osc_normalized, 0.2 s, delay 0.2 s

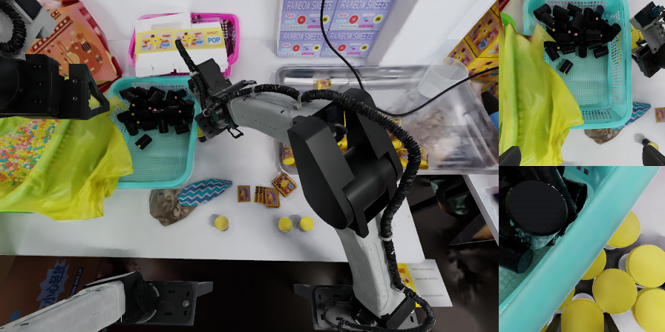R 446 124 40, 42 36 -83, 65 -76 0, 31. L 281 278 304, 47 0 -88, 0 -100 0, 94. Camera 57 0 554, 44 2 -90, 2 -100 -2

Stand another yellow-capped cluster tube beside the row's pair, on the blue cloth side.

[-0.156, -0.127, 0.133, -0.020, 0.009, 0.147, 0.47, 0.000, 0.000, 0.000, 0.000, 0.000, 0.000, -1.00]
